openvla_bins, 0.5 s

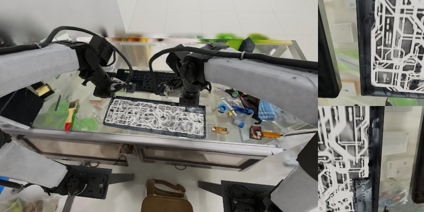R 112 -19 532, 7 32 94, 14 -94 31, 23. L -194 -54 571, 7 33 94, -13 94 -32, 21. Camera 550, -5 -46 -89

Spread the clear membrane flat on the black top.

126 144 150 127 130 129 60 134 142 151 128 128 128 57
